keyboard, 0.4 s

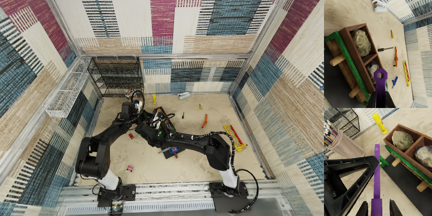R -71 722 450, -14 53 84, 86 48 -16, 28. L -76 720 512, 72 47 51, 60 -80 -10, 12. Camera 889, 0 78 63, 100 0 0

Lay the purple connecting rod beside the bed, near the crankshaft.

L> x12
